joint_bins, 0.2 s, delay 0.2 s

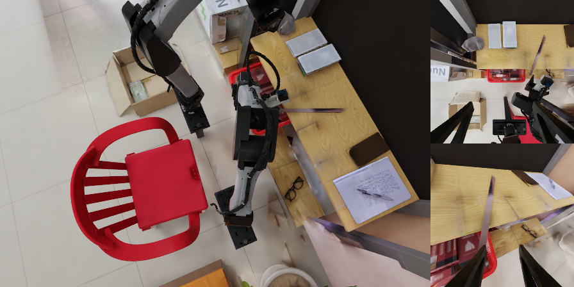R joints 64 133 87 -51 61 83, 306 63 486, 76 -43 -48, -37 -90 21, 51. L joints 13 78 98 -83 6 11, 279 277 766, 47 -1 -88, 0 -100 1, 93. Camera -26 -98 1232, 8 19 -98, 93 -37 0

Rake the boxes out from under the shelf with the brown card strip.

130 132 130 131 132 134 136 128 128 128 128 128 128 255
